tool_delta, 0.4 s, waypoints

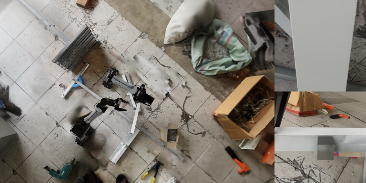R -105 1193 -61, 97 1 -24, -23 -27 -94, 59. L 6 1198 -11, -6 97 -25, 97 0 -23, 24. Camera 1392, -1 100 5, 100 1 0

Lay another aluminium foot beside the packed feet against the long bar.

R509505569500501501501 L500500500500500500476
